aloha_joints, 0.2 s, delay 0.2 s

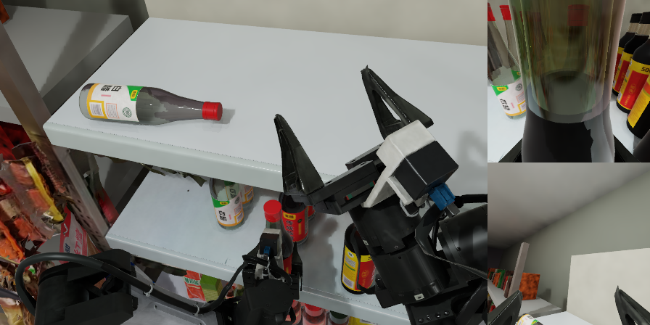R joints 98 51 61 53 39 -58, 81 -37 603, 57 44 69, 54 -84 9, 92. L joints -71 72 12 44 -65 -15, 226 42 142, 99 -9 -11, -9 -100 1, 60. Camera -251 -21 867, 69 15 -71, 11 -99 -11
[-1.242, 1.250, 0.202, 0.765, -1.126, -0.262, 0.66, 1.709, 0.897, 1.066, 0.920, 0.687, -1.009, 1.00]

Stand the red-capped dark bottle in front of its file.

[-1.023, 1.526, 0.324, 1.032, -0.963, -0.176, 0.21, 1.703, 0.923, 1.063, 0.882, 0.719, -1.003, 1.00]
